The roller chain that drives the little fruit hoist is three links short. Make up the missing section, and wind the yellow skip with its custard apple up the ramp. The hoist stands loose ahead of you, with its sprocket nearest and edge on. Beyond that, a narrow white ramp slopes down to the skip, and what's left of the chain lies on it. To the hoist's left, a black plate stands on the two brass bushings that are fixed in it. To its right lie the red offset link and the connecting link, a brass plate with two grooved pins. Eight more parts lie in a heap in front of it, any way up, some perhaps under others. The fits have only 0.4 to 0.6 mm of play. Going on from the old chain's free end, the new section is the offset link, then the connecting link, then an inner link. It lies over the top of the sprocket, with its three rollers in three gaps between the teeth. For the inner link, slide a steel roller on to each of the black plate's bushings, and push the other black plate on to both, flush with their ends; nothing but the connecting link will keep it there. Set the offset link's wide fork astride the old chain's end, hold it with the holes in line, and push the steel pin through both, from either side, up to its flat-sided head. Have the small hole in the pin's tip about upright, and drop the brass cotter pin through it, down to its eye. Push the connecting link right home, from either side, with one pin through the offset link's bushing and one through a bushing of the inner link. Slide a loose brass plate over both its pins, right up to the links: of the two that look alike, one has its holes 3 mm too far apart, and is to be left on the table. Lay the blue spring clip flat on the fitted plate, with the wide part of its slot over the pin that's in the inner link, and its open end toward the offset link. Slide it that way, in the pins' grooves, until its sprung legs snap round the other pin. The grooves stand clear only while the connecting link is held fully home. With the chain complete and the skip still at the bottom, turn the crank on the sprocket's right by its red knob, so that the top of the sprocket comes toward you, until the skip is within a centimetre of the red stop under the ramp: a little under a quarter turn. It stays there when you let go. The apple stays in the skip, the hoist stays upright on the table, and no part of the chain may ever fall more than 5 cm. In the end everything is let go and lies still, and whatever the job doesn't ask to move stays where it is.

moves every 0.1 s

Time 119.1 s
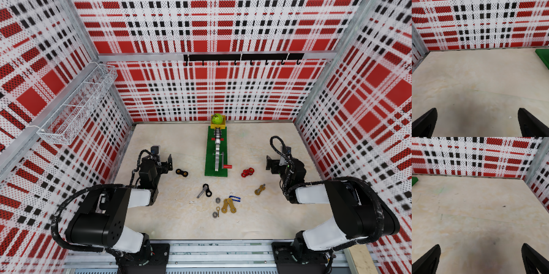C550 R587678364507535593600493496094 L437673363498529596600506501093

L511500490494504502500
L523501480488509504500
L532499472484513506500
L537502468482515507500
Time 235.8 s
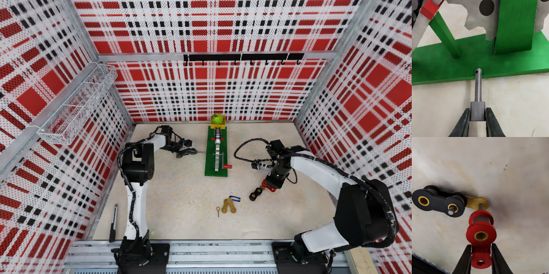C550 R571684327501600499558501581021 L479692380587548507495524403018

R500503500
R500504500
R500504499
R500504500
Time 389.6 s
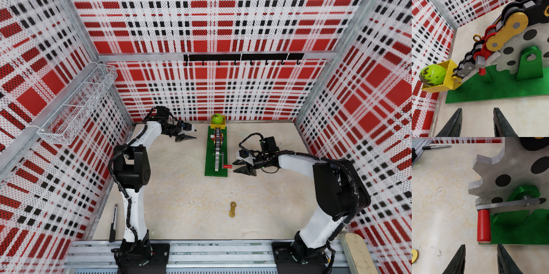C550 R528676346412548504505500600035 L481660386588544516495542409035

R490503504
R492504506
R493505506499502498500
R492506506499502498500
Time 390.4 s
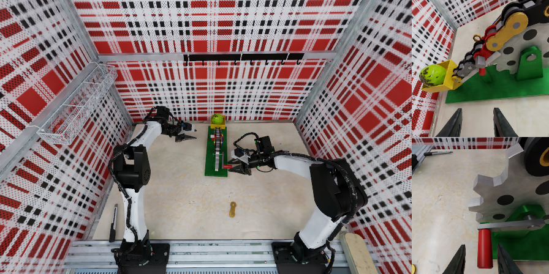C550 R521674346411546503504501600035 L481660386588544516495542409035

R493510505498502497500
R496510506499502497500
R500510506499503497500
R501510506499503497500
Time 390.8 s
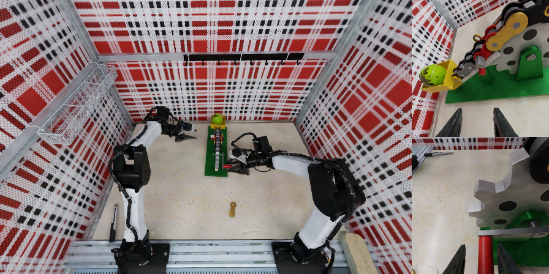C550 R519674346411546502503501600035 L481660386588544516495542409035

R502510505499503497500
R502511505499503497500
R502511505499502497500
R502510503498502497500
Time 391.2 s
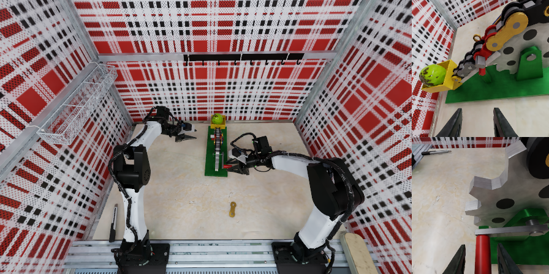C550 R519675347412546503504501600035 L481660386588544516495542409035

R501507502
R501502501
hold
hold
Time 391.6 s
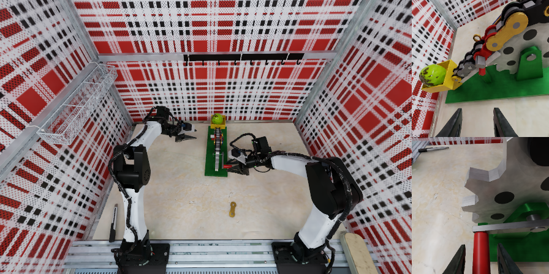C550 R519677347413548504506502600035 L481660386588544516495542409035

hold
R500499500500500501472
R500499499500500500472
R500499499500500500486
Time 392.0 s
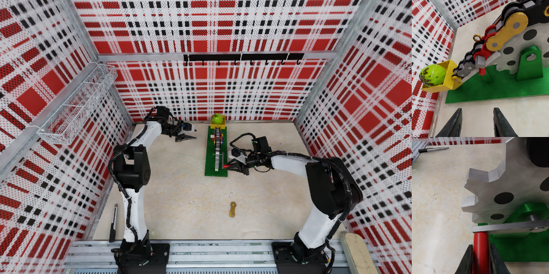C550 R519677347413548504506502600018 L481660386588544516495542409035

R500499500500500500491
R500499500500500500490
R500499500500500500490
hold
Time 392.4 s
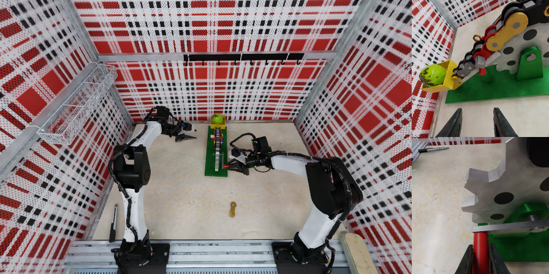C550 R519677347413548504506502600018 L481660386588544516495542409035

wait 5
R502504500499500499490
R503508500499501498490
R505512500498502496490
R506516500497503495490
R508521500497503494490
R510525500496504492490
R511529500495505491490
R513532499494505490490
R514536499494506489490
R516540500493507488490
R516542503494507488490
R516545506495507488490
R515545510496507488490
R515545514498508488490
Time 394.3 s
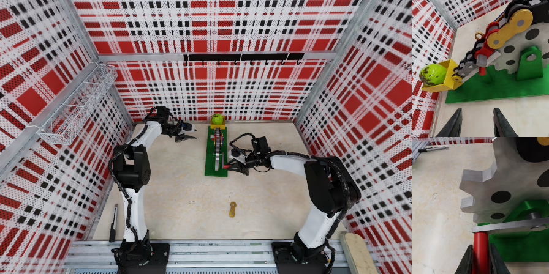C550 R519678347413548504506503600018 L481660386588544516495542409035

R516543517500508489490
R515540520502508489490
R515537523503508489490
R515535526504508490490
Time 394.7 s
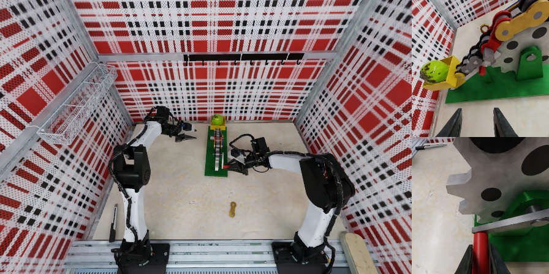C550 R520681349413548503506504600018 L481660386588544516495542409035

R515531528506508490490
R515528530507509490490
R515524532508509491490
R514521534509509491490
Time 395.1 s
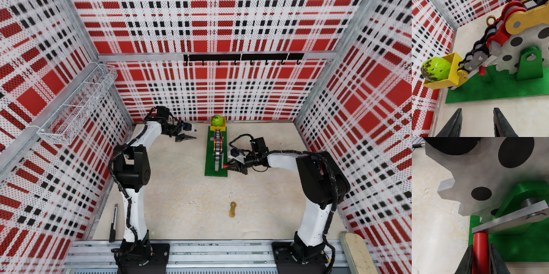C550 R520684351413548503506504600018 L481660386588544516495542409035

R514519537510508492490
R514516539511508492490
R514513541512508493490
R513509541513508494490
